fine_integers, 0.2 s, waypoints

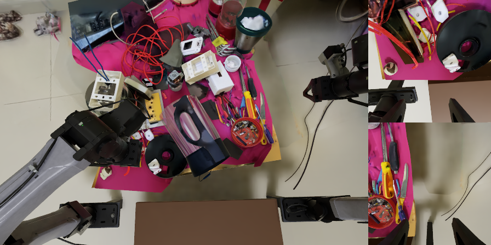R 367 -365 189, 29 2 -96, 8 -100 0, 59. L 179 224 158, -8 -1 -100, -7 -100 2, 58. Camera 113 63 730, 29 -2 -96, -3 -100 1
36663,-36526,18864,-30956,-1307,-4626,5879,17910,22351,15784,31212,-1123,-1234,5808

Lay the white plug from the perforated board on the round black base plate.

36654,-36516,18842,-30963,-1314,-4596,5960,18122,22857,15065,31454,-1208,-1159,5876
